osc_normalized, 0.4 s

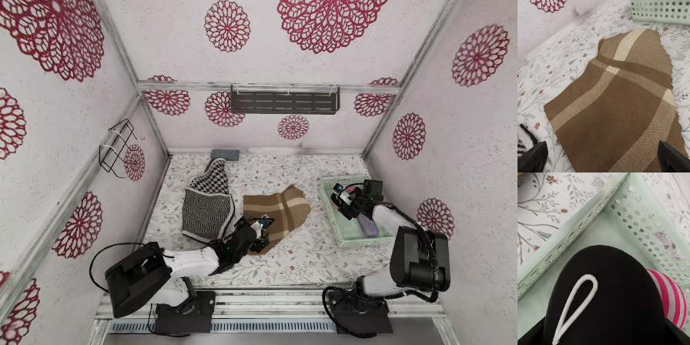R 375 -340 97, 62 8 -78, 63 -65 43, 84. L 250 54 110, 77 -43 -47, -61 -72 -34, 92. Camera -131 63 902, 64 -1 -77, 0 -100 2

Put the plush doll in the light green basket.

[-0.005, 0.000, -0.104, -0.005, -0.002, -0.006, -1.00, 0.000, 0.000, 0.000, 0.000, 0.000, 0.000, -1.00]
